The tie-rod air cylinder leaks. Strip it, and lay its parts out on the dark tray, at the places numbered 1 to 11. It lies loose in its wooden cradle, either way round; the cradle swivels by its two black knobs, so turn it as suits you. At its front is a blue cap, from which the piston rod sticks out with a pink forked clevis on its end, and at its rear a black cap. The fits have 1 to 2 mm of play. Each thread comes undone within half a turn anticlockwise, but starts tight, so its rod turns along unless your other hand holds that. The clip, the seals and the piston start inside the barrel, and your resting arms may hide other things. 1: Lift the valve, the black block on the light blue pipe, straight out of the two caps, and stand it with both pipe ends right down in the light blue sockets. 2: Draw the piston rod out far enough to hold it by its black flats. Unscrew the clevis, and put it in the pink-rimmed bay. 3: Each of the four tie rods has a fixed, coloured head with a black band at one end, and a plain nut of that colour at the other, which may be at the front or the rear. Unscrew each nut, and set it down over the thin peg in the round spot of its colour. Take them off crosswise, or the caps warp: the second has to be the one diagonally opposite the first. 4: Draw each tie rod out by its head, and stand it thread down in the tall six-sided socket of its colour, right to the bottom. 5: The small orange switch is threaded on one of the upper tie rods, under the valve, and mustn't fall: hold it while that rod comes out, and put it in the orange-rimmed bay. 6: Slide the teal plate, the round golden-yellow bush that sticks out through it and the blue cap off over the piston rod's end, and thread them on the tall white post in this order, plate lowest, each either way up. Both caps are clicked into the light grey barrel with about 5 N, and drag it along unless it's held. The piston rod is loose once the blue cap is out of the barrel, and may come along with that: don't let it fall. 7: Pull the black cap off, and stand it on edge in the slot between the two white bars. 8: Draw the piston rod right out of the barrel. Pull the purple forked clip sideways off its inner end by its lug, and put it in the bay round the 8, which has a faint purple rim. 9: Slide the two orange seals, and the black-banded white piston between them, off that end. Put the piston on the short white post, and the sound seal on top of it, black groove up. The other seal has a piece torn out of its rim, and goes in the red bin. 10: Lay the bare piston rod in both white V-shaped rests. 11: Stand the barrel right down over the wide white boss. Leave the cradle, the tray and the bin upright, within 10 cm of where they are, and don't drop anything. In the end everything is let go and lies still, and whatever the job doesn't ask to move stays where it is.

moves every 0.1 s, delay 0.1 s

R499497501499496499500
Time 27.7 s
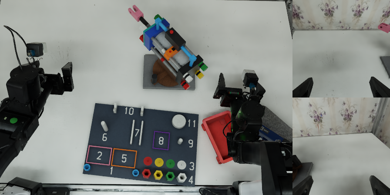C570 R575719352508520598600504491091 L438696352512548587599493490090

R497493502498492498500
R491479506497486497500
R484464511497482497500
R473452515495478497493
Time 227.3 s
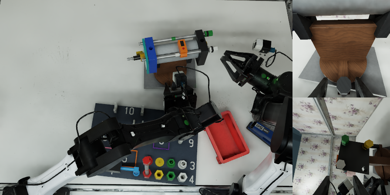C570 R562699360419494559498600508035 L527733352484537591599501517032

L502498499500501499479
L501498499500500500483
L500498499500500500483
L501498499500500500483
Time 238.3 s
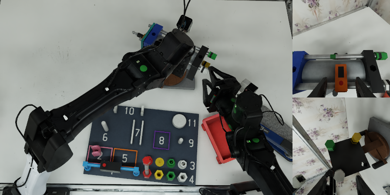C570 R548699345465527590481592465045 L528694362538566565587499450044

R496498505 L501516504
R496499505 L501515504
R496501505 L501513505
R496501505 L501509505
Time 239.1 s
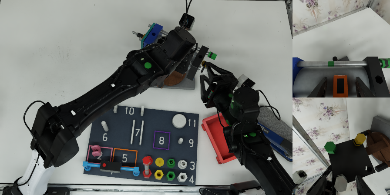C570 R547699349464527589481592465045 L530696365539565565587498451044

L497506497498500504500
L497507497498501504500
L496508496498501504500
L497508497498501503500
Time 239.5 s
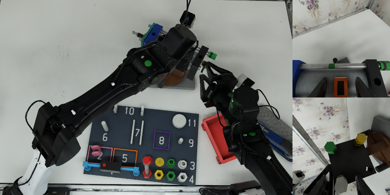C570 R547699349464526590481592465045 L531696366538566565587498451044

L497507497498500503500
R500501501499501500460 L498506498499500502460
R501501501499501500460 L499504498499500501460
R501501500499500500474 L499503499499500501477
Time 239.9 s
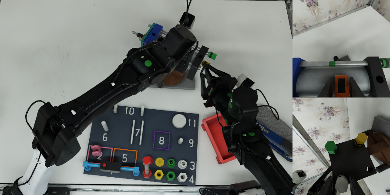C570 R546699349465526590481592466022 L530696365537567564587499450022

R501501500499500500483 L499503499499500501482
R500501500499500500483 L499503499499500501482
R501501500499500500483 L499503499499500501482
L499503499
L499503499
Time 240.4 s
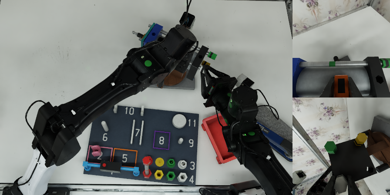C570 R546699349465527590481592465018 L530696365537567564587499450020

L499503499
L500503499
L500503499
L499503499
L500503499
L500502499
L500502499
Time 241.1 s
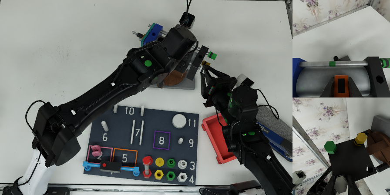C570 R546699349465527590481592465018 L530697365537567564587499450020

L500502499
L500502499
L499502500
L499502500
L500502500
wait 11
R503500498498500501490 L500501500
R505501497496500502490 L500500500
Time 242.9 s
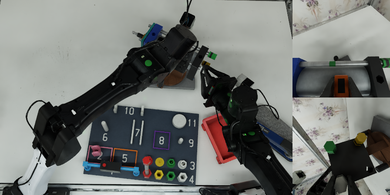C570 R546699349465527590481592465018 L530697365537567564587500450019

R506501497496500503490 L500499500
R505501497493500504490
R504501497491500505490
R504501497489501506490
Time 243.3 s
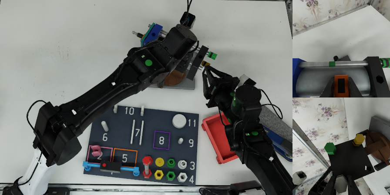C570 R548699348463530588480590461018 L530697365537568564587500450019

R504502496489501507490
R505502496493501504490
R506501496498502502490
R505501496503502499490
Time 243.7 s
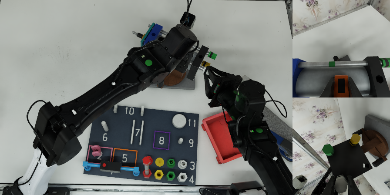C570 R549699348462535586477586455018 L530697365537568564587500450019

R505501497506502498490
R506501497509502496490
R507501497511501495490
R506500497507501497490
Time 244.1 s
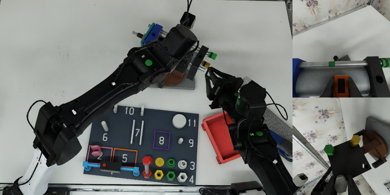C570 R550699347463532587478588458018 L530697365537568564587500450019

R505501497502500500490
R504501497497500503490
R504502497494500505490
R504502496491501506490
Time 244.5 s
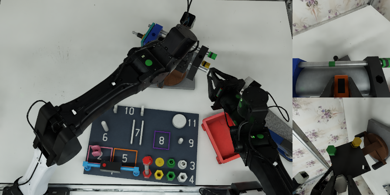C570 R551699346463530588480590461018 L530697365537568564587500450019

R504502496489501507490
R504502496493501505490
R505502497497501502490
R504502497502502500490
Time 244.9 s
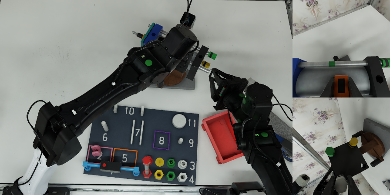C570 R552699346462535586477586455018 L530697365537568564587500450019

R504501497506501498490
R505501497507501497490
R505501498508501497490
R504501498508501497490
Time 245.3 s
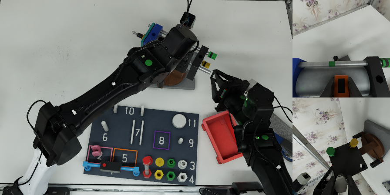C570 R553699345463532587478588458018 L530697365537568564587500450019

R504501498507501497490
R506501497506501498490
R507501496504501498490
R508501495503500499490
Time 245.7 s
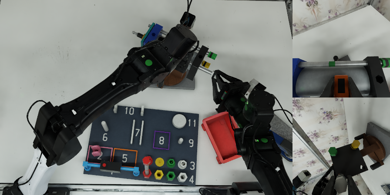C570 R554699345464529589481591463018 L530697365537568564587500450019

R506501496
R503502497
R501502498
R501502498
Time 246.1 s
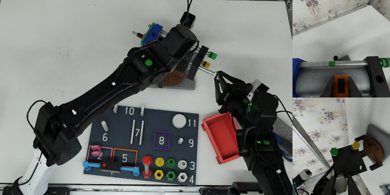C570 R556699344464528589482592464018 L530697365537568564587500450019

R501502498
R501502498
R501502498
hold
hold
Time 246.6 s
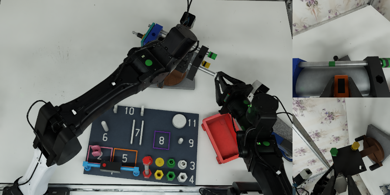C570 R556699343464527589482592465018 L530697365537568564587500450019

hold
hold
hold
R502501499
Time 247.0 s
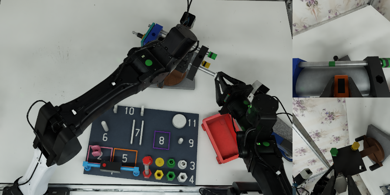C570 R556699343465527590482592465018 L530697365537568564587500450019

R505501497
R507501496
R506501496
R507500496
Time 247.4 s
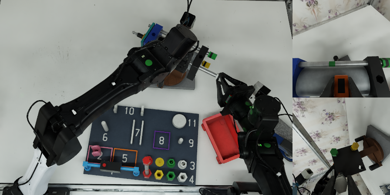C570 R557699343465527590481592465018 L530697365537568564587500450019

R507500496
R508500495
R507500496
R507500496
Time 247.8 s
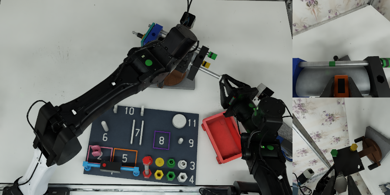C570 R560699341464527590481592465018 L530697365537568564587500450019

R507500496
R508500496
R507500496
R507499496
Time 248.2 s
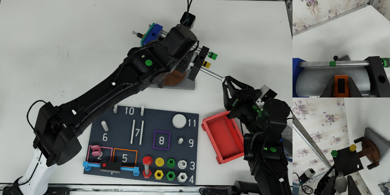C570 R562699340464527590480592465018 L530697365537568564587500450019

R508499495
R510499495
R500500500500500500490
R500500500
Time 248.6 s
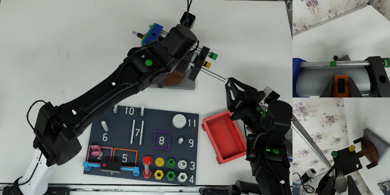C570 R564700339464527589480591464018 L530697365537568564587500450020

hold
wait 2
R502499500
R505498499501501499490
R506499499497501500490
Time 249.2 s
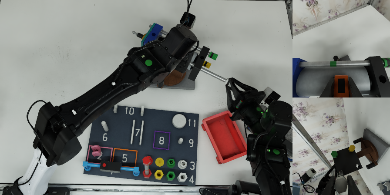C570 R564700339464527589480591464018 L530697365537568564587500450020

R506499498494501502490
R506499498492500504490
R506499498490500505490
R505499497489500505490
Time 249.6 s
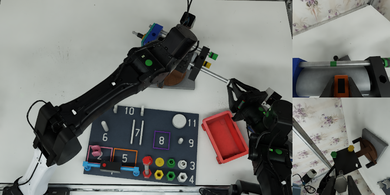C570 R565700338463529588478589461018 L530697365537568564587500450020

R505499498488500505490
R505499498494500502490
R505499498499501499490
R505498498504501497490
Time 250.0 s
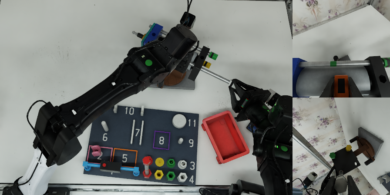C570 R566700338462534586475585455018 L530697365537568564587500450020

R505498498507501495490
R506498498510500494490
R507497498511500493490
R507497499506500496490
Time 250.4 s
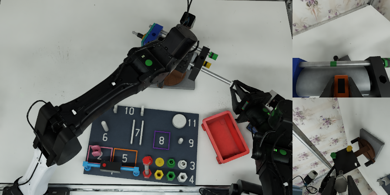C570 R567700337463530588477588460018 L530697365537568564587500450020

R505497499500500498490
R505498499495500501490
R505498499492500503490
R506498498490500503490
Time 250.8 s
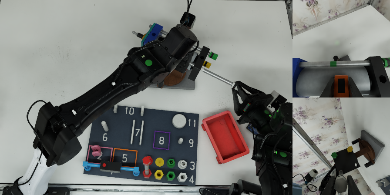C570 R568700336464529589478590462018 L530697365537568564587500450020

R506498498490500504490
R505498498494500501490
R505498498499500499490
R505498498504500497490
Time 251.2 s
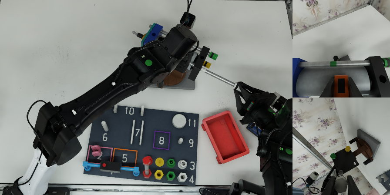C570 R570700336462534586474585454018 L530697365537568564587500450020

R505498498507500495490
R505498498508501495490
R505497499508500494490
R505497500507500495490
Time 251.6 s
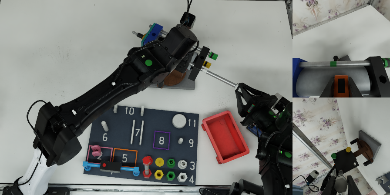C570 R571700335463531588476588459018 L530697365537568564587500450020

R505497500507500495490
R506497499506500495490
R509497498505501496490
R510497497503501496490
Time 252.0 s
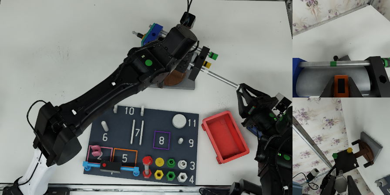C570 R572700335464528589478590463018 L530697365537568564587500450020

R507497498502500497490
R504497499
R503498500
R502498500
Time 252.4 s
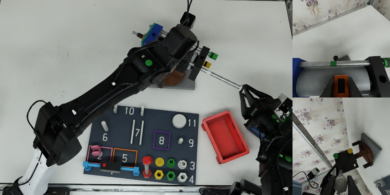C570 R573700334464527589480591465018 L530697365537568564587500450020

R502498500
R502498500
R502498500
R502498500
R502499500
hold
